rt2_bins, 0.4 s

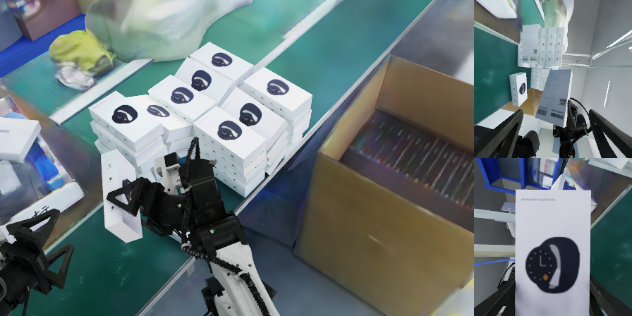R 245 -212 218, 89 40 -22, -12 -28 -95, 79. L 283 -97 229, 27 -95 -16, 10 -14 99, 94. Camera -203 -6 912, 40 -48 -78, -77 -63 -1

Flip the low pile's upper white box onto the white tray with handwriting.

0 134 136 136 154 126 139 69 134 115 127 122 129 127 0
